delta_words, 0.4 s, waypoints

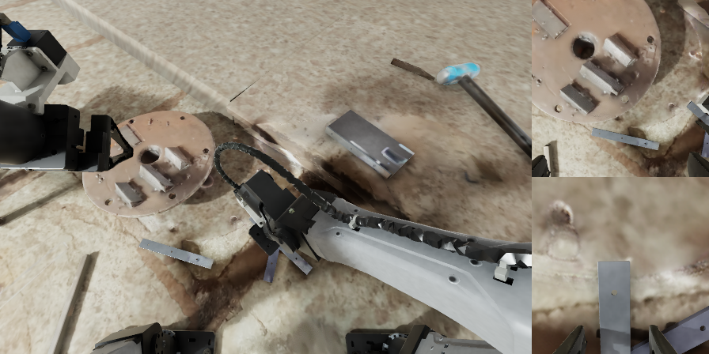R -1 519 148, -22 95 22, 70 0 72, 46. L -242 241 179, 2 89 45, 100 -1 -3, 93. Camera 538, -1 87 49, 100 1 0

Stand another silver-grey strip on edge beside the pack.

R left 3 down 4 away 2 tipaway 1 ccw 1 tipleft 1 close 1 L right 0
